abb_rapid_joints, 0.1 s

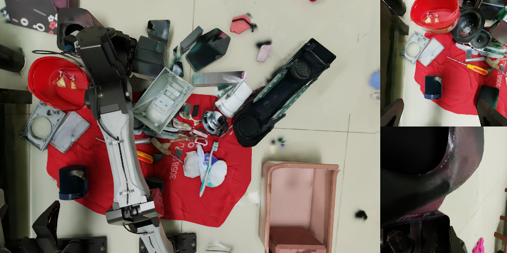R joints 13 153 145 -34 6 -70, 672 -19 101, 75 6 -66, 66 -20 72, 14. L joints -15 78 98 -83 -7 -13, 280 101 296, 46 0 -89, 0 -100 -1, 92. Camera 464 -167 693, -7 -9 -99, 1 -100 9
T_ROB_R: MoveAbsJ [12.7,152.5,145.2,-34.3,6.0,-70.1], vmax, fine, tool0;
T_ROB_R: g_MoveTo 14.0;
T_ROB_L: MoveAbsJ [-14.9,78.1,98.3,-83.4,-7.0,-12.9], vmax, fine, tool0;
T_ROB_L: g_MoveTo 92.2;

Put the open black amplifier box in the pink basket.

T_ROB_R: MoveAbsJ [13.3,148.5,144.1,-35.1,6.2,-72.2], vmax, fine, tool0;
T_ROB_R: g_MoveTo 0.0;
